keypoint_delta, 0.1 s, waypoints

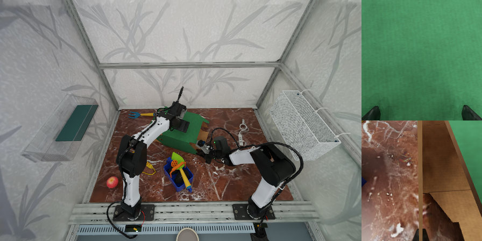R 103 846 444, -76 56 32, 39 2 92, 3. L -5 733 584, 26 82 50, 89 -2 -45, 83. Camera 882, 0 76 65, 100 1 0

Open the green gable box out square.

R500500500502500504498500496 L505510502501500503492498504
